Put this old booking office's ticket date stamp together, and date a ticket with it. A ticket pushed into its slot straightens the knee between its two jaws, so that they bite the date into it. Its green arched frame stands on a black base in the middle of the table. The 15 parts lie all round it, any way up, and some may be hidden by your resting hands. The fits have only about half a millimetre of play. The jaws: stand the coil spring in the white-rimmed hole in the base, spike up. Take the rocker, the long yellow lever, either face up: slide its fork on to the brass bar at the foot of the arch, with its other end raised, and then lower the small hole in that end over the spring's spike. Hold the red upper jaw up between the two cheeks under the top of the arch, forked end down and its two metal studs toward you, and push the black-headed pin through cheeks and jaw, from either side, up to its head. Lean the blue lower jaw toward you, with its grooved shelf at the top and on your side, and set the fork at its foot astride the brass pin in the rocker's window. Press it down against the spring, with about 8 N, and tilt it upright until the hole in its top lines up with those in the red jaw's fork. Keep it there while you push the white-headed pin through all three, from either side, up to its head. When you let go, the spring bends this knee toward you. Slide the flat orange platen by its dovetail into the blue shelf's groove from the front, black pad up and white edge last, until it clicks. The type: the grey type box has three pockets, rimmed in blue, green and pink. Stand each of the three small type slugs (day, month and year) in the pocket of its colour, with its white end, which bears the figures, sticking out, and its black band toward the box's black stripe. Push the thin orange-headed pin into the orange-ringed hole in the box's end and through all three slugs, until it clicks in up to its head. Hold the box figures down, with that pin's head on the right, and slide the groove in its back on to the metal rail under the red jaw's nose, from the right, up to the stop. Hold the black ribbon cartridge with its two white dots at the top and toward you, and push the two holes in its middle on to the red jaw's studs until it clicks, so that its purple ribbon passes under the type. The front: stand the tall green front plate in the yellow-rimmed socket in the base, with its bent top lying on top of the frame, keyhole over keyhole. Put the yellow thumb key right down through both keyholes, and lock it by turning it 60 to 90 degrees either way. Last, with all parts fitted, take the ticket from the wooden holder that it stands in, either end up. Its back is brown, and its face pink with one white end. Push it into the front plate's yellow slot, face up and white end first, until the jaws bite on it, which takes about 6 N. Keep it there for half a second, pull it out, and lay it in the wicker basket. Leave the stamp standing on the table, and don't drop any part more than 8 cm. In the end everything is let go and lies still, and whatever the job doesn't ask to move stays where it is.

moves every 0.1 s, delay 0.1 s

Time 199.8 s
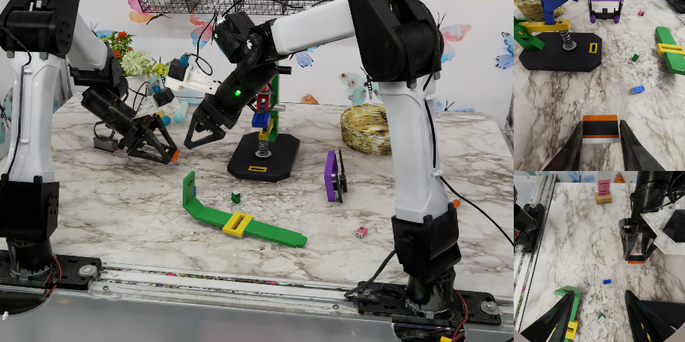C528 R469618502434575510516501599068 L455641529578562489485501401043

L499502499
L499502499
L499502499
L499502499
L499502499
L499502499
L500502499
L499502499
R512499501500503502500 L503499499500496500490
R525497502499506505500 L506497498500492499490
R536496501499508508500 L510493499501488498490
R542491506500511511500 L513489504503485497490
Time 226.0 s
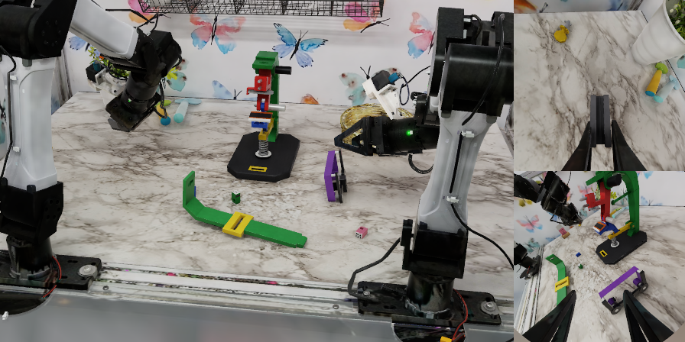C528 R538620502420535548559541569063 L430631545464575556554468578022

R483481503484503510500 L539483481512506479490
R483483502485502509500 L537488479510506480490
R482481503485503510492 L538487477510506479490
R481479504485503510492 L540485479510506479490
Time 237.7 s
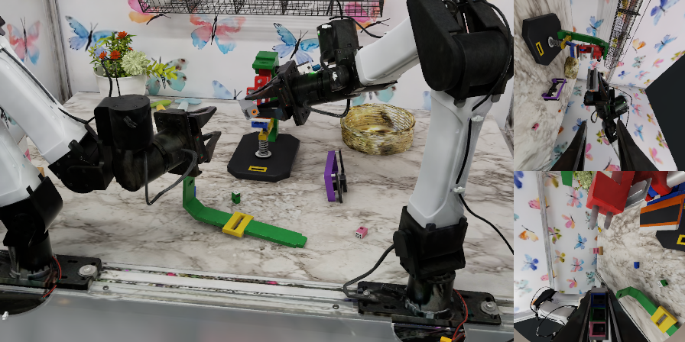C528 R495605509413536532537593496022 L481600477557499582484402509035

R506525489504499476490 L478507486500495502500
R507529488505499473490 L481508486500496502500
R508533488505499471490 L483506491500496502500
R510536488506500470490 L489503498500495501500
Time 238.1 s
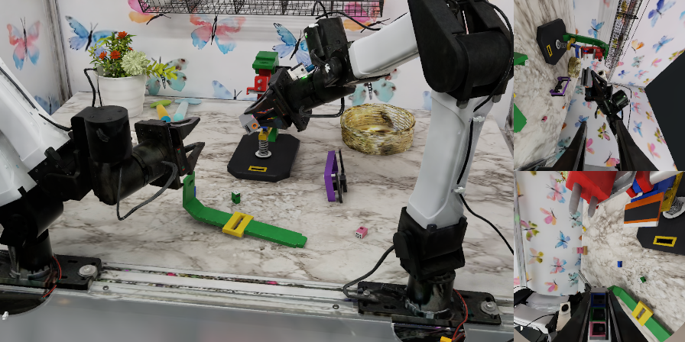C528 R495611507422552534556583500022 L475601471556499583485402509035

R511537489506500469490 L494502500500496501500
R512538490506500469490 L497503502500497502500
R513539491505500469490 L499503501
R514541492505501469490 L500502500
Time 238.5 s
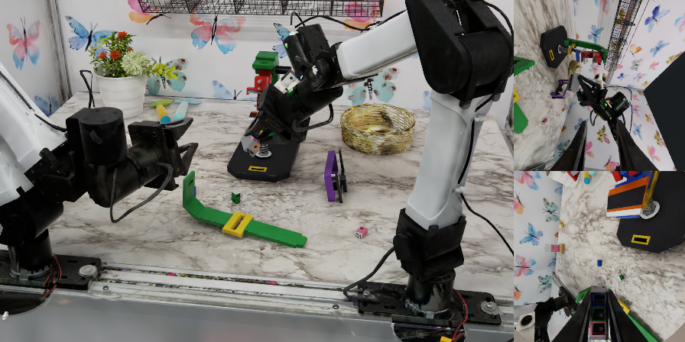C528 R496620504438568538575565506022 L473601471553499585485401509035

R514544492504501468490
R515543492505501468490
R516543492505501468490
R517540493505501467490
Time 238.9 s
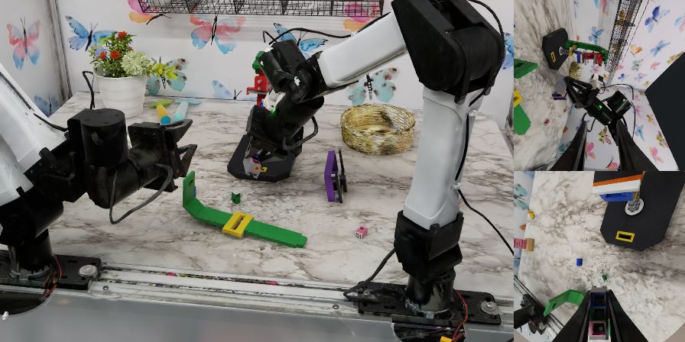C528 R497630502457579543590543509022 L473602471553500585486401508035

R518538493504502468490
R518529494503502475490 L502498500
R517521496503502478490 L501498500
R515517498503501480490 L501498500
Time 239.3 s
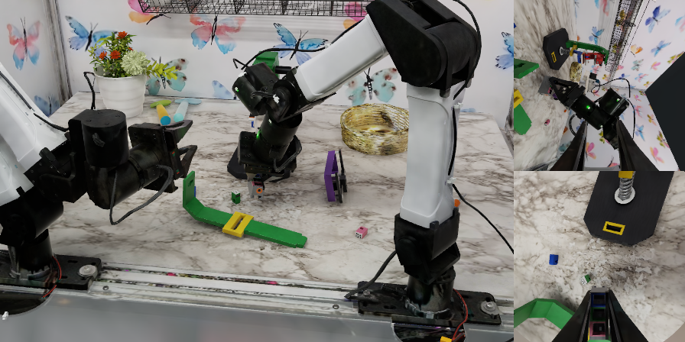C528 R498639501477585547597520510022 L473602471553500585487401509035

R513518496502500482490
R512519494500500484490
R512518494499500488490
R511518495498500490490
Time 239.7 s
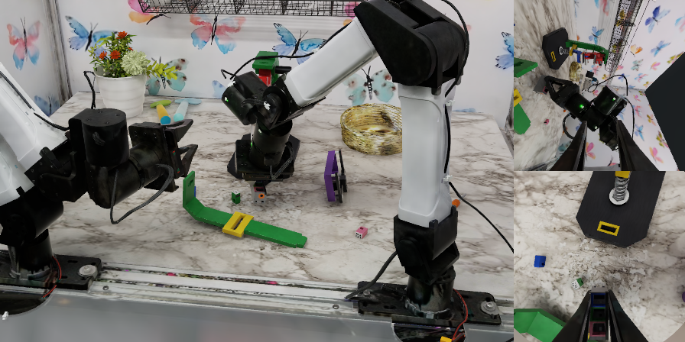C528 R499642501487585551599509510022 L473602471553500585486401509035

R510516495498500492490
R509515494498500493490
R508515495499499494490
R508516494498499494490
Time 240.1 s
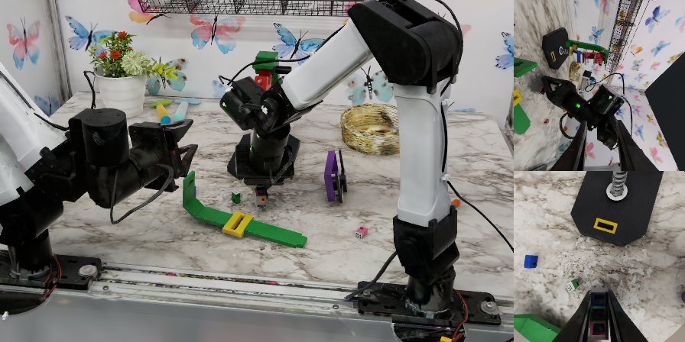C528 R500644501489585551599507510021 L473602471553500585486401509035

R509517493498499494490
R510517491497499493490
R511516491497499493490
R511515491497499493490
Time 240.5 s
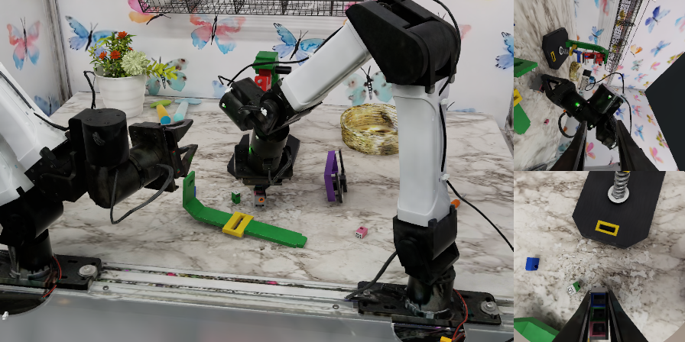C528 R499644502489585552599507510021 L473602471553500585486401509035

R511515491497499493490
R511515491497499493490
R510513491497499494490
R507509493498500495490
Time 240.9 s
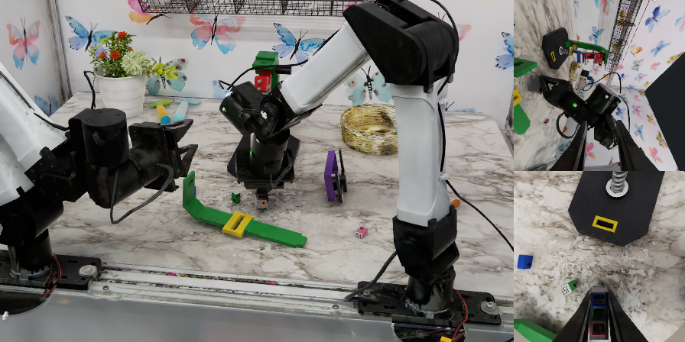C528 R500646501491586551599505510021 L473602471553500585486401509035

R504504496499500497490
R503502498
R503501499
R502500499
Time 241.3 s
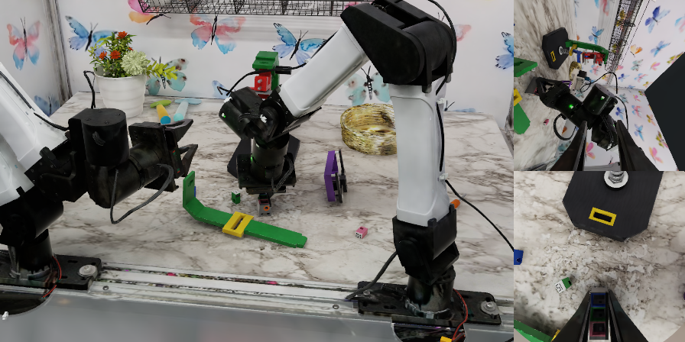C528 R501648500493586550599502510021 L473602471553500585486401509035

hold
hold
hold
hold
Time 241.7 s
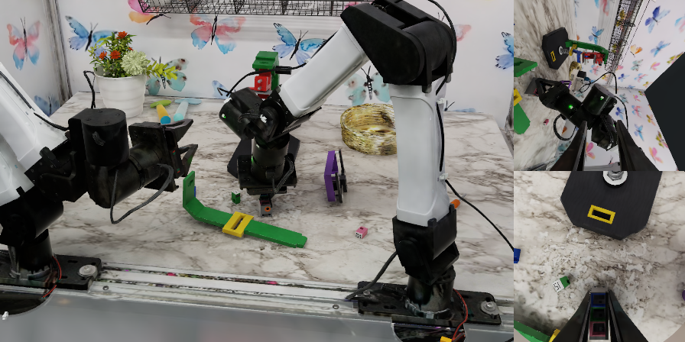C528 R502648500494587550599501510021 L473602471553500585486401509035

hold
R500499501500500501526
R501499501500500500526
R500499501500500500518
R500499500
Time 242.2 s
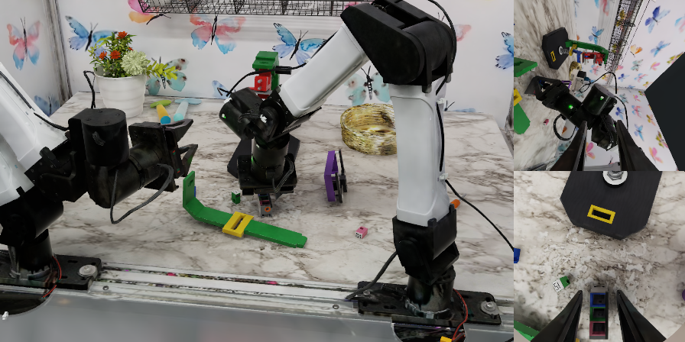C528 R502648499494587550599501510046 L473602471553500585486401509035

R500494497
R500490495
R501480489
R500468485
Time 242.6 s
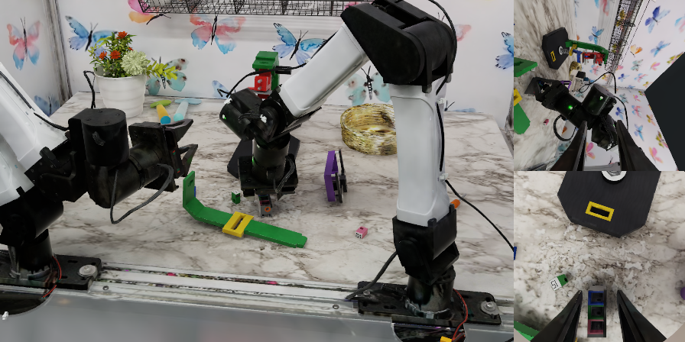C528 R503648498495587549599500510046 L473602471553500585486401509035

R498471488
R499480494
R499490500
R498493502501502502500
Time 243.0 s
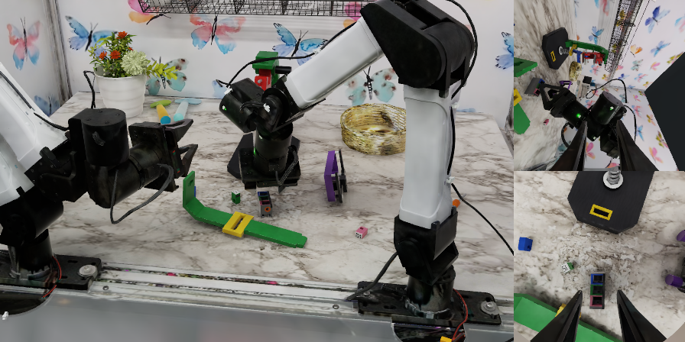C528 R503642495495587549599499512046 L473602471553500585486401509035

R496492503501502503500
R496491503502502503500
R496492503502502503500
R496492503502501502500
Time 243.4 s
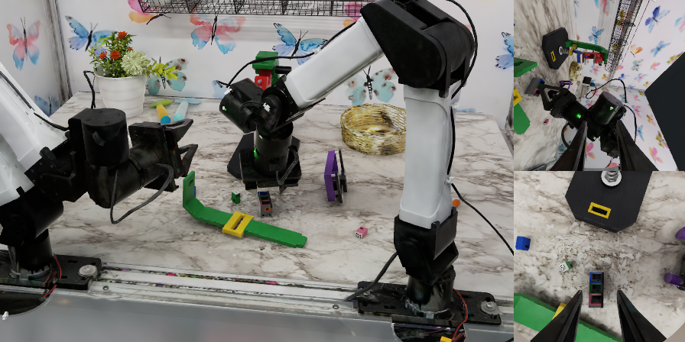C528 R503642495495587548599500511046 L473602471553500585486401509035

R497494502
R498496501
R499498500
hold
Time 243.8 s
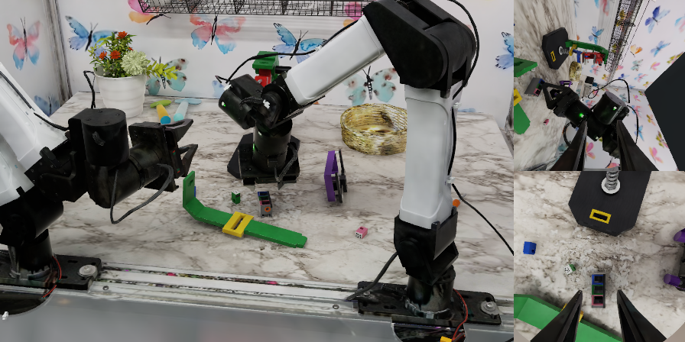C528 R503640495494587550599501510046 L473602471553500585486401509035

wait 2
R499500500498504501500
R498498500496508502500
R496497502492514503500
R496500501489519503500
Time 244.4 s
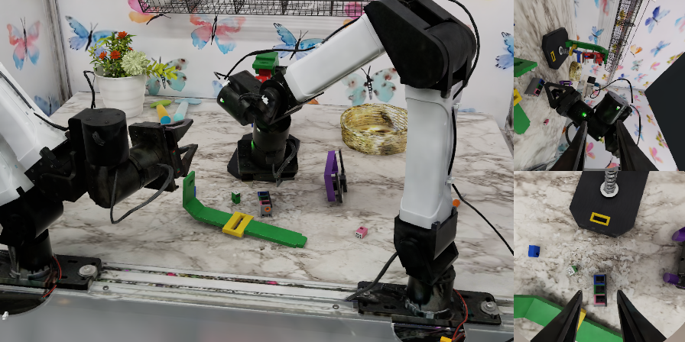C528 R501638496494586550600503506046 L473602471553500585486401509035

R496506499485522503500
R499512496483523502500
R499513495482524503500
R498513495481524503500
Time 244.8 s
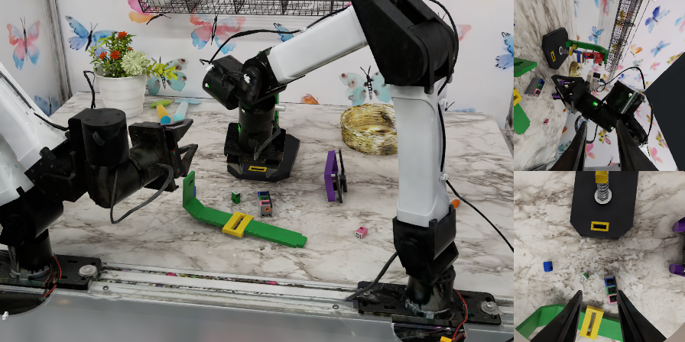C528 R497634499498590544599509486046 L473602471553500585486401509035

R498514496481525503500
R498514496481525503500
R499516495480525502500
R499517494480525502500
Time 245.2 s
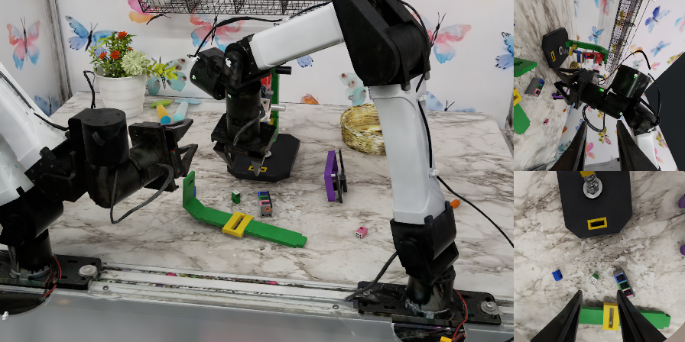C528 R493634501500594533592513463046 L473602471553500585486401509035

R499518494480526502500
R501519493480525502500
R503518491483519501500
R504518490484518501500
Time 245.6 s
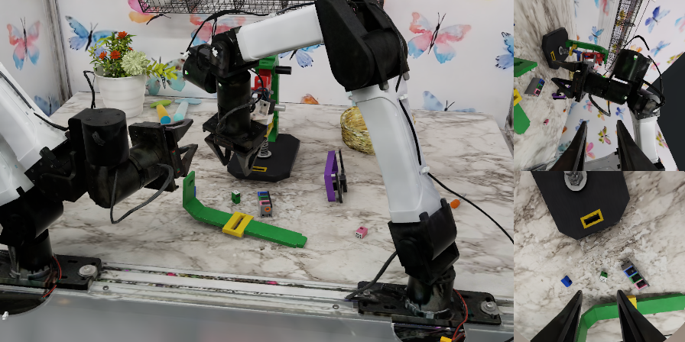C528 R489635503501598521580512442046 L473602471553500585486401509035

R503518491484518501500
R502517493485516500500
R503518493485515500500
R505519491485515500500
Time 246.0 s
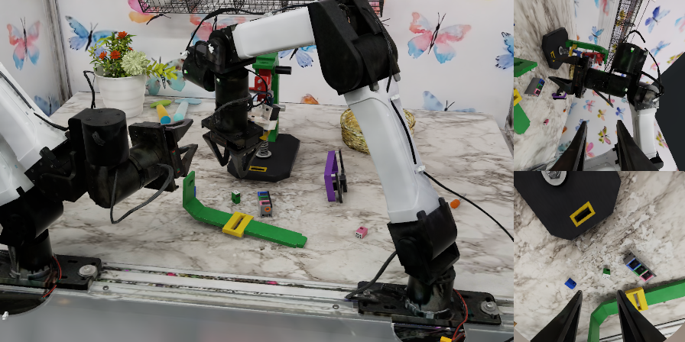C528 R488636503499599513570510429046 L473602471553500585486401509035

R505518491486513500500
R505518492488510499500
R506517492490507498500
R506516492491504498500
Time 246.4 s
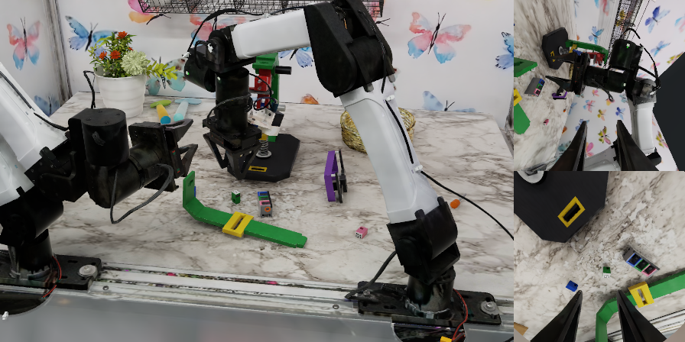C528 R487637503498600507562507422046 L473602471553500585486401509035

R507515493492503497500
R507514493492502497500
R507514494493502497500
R507515494493501497500
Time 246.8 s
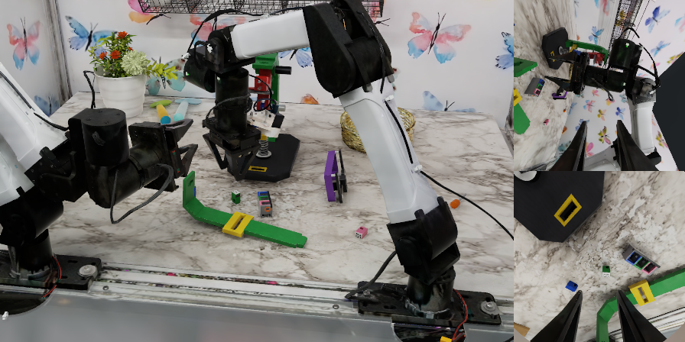C528 R487637502498600505560505420046 L473602471553500585486401509035

R507513494494501497500
R505508495496501498500
R503503496
R501501498
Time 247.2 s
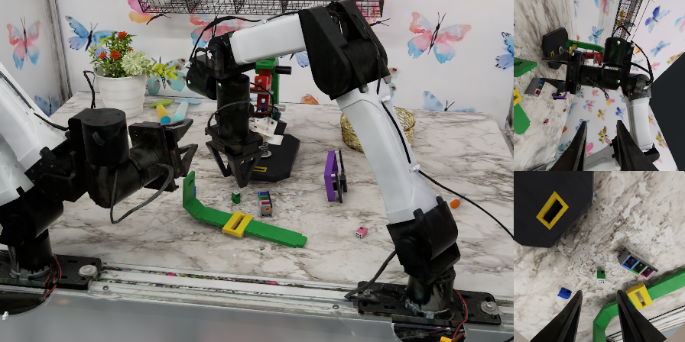C528 R489641501500600500559500419046 L473602471553500585486401509035

hold
hold
hold
hold
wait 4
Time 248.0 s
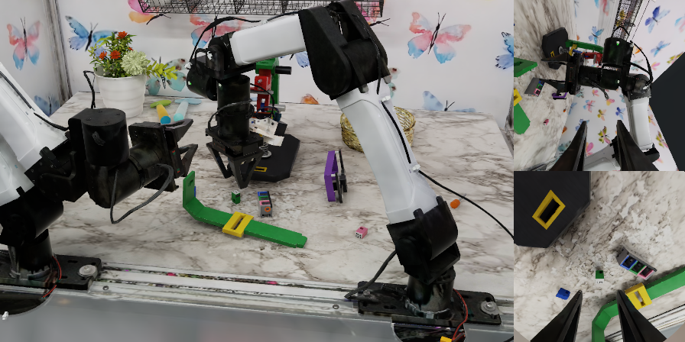C528 R489641501500600499559499419046 L473602471553500585486401509035

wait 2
R499503500
R499507499501501500500
R498510499
R497510502
R495506505
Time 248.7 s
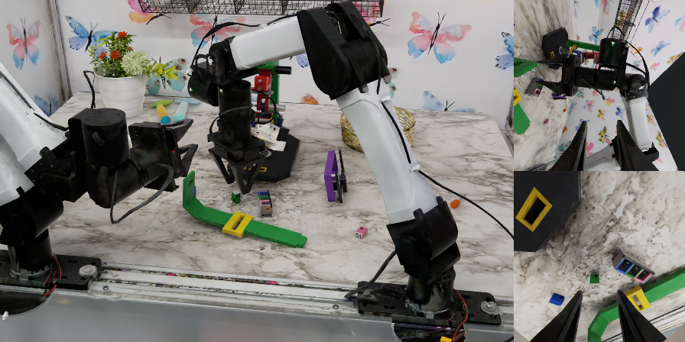C528 R490643500502600498558497419046 L473602471553500585486401509035

R495506506503500502500
R496508505
R497508504
R496507504
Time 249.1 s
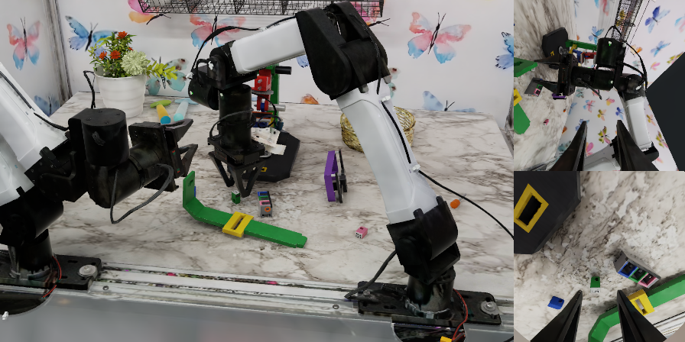C528 R490645500501600498558498418046 L473602471553500585486401509035

R495507505
R496506504
R497505504
R497505503
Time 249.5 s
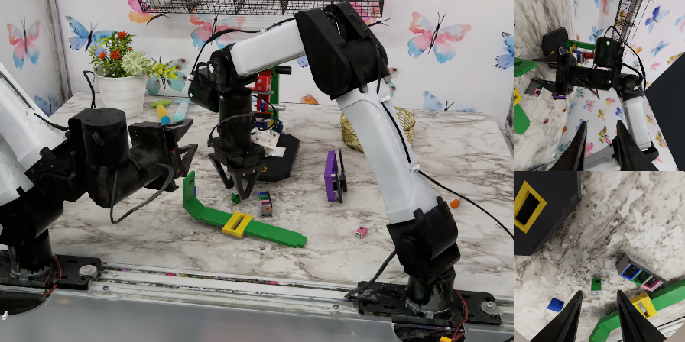C528 R490646500500600499558499418046 L473602471553500585486401509035

R497504503
R497504503
R498504503
R498503503
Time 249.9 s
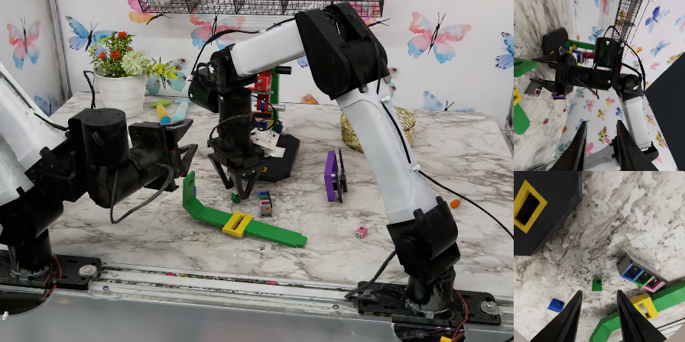C528 R489647500500600500558500418046 L473602471553500585486401509035

R499502502
hold
hold
hold
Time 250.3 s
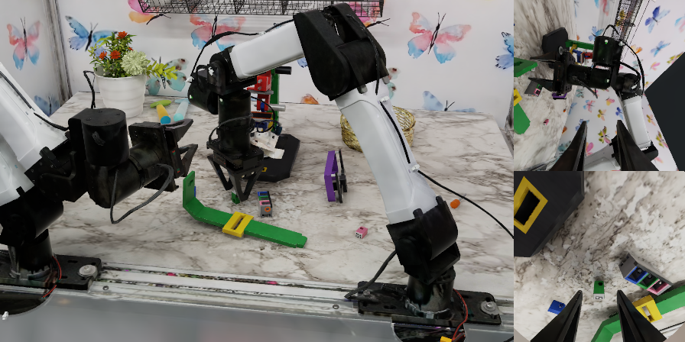C528 R489648501500600500558500418046 L473602471553500585486401509035

hold
R500499500500500500461
R500499500500500500461
R500499500500500500480
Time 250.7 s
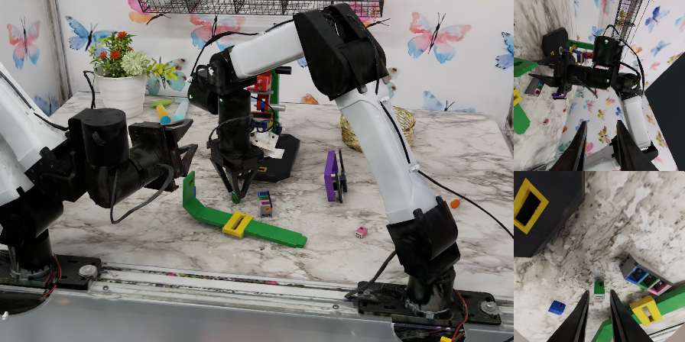C528 R489648501500600500558500418020 L473602471553500585486401509035

R500499500500500500495
R500499500500500500495
R500500500500500500495
R500496500
R500492500
R500484499
R500475499
R499471500
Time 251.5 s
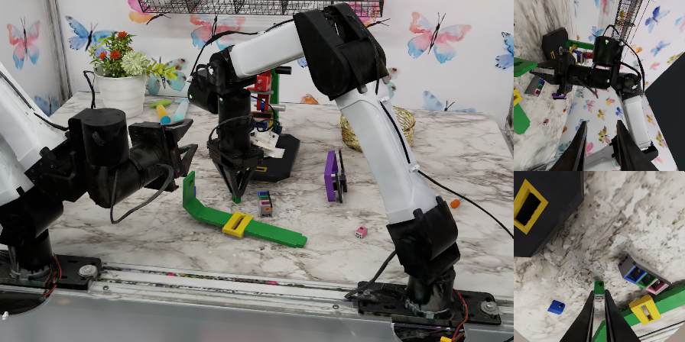C528 R489647501500600500558500418013 L473602471553500585486401509035

R500471500
R501478498
R501483497
R501486498
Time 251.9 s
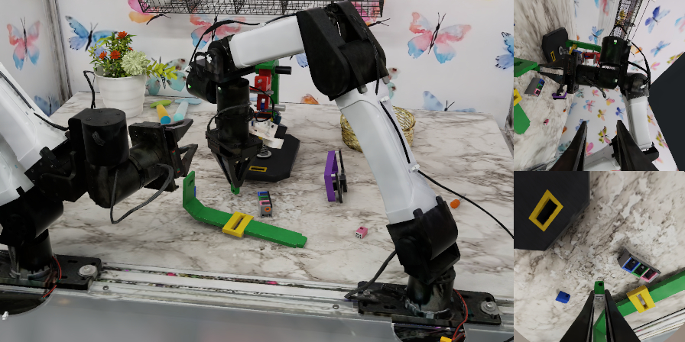C528 R489642501501600499558499418013 L473602471553500585486401509035

R500486499
R499486500
R498486500
R498487501
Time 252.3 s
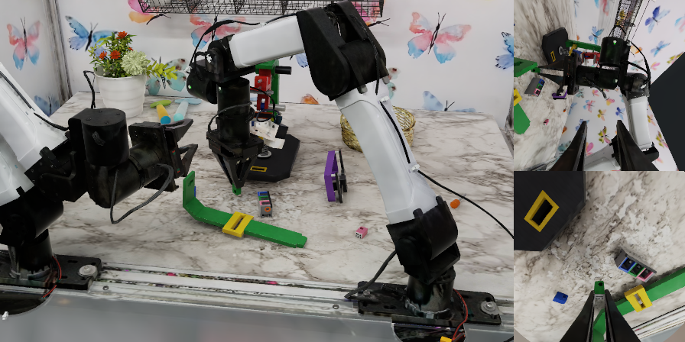C528 R489642501502600498558498418013 L473602471553500585486401509035

R498488501
R499491500
R499495500
hold
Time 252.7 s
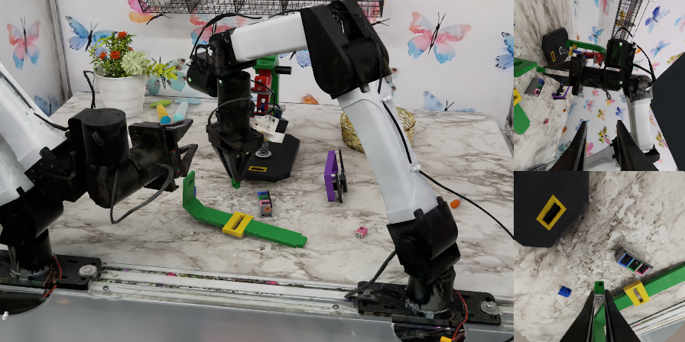C528 R489639501500600500558500418013 L473602471553500585486401509035

R499502500
R499502500
R499502500
R500502500
R500502500
R500502500
R500502500
R500502500
R500502500
R503496490
R505490480
R508489477500492499490
R509487479500485500490
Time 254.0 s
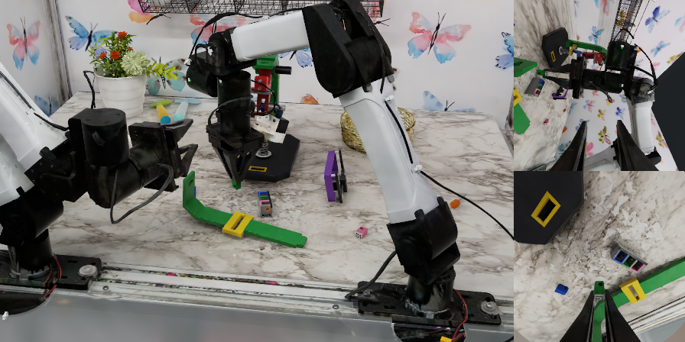C528 R490638498501600500558499419013 L473602471553500585486401509035

R511491485500479500490
R514497487500475499490
R514500490500473499490
R514500493500472500490
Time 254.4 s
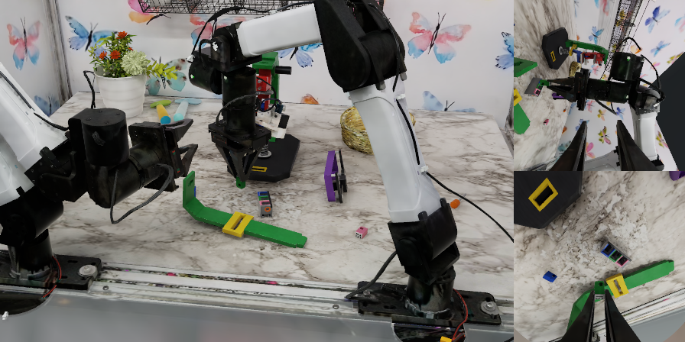C528 R492635493501600500571499430013 L473602471553500585486401509035

R512499497501471501490
R512500498501470501490
R512501500501470501490
R513502502501470501490
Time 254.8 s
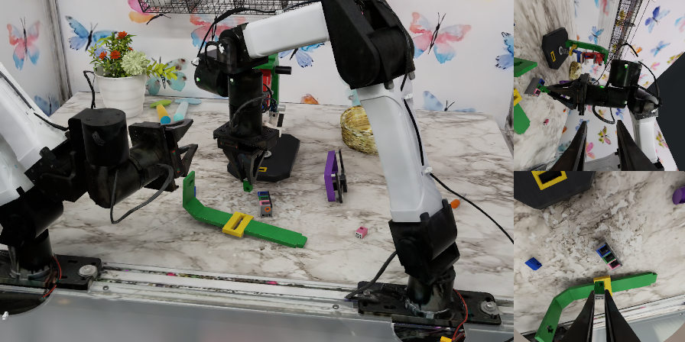C528 R495635490502600499587498451013 L473602471553500585486401509035

R513503505502471502490
R513503506502471502490
R511503508502471502490
R509503509502473502490
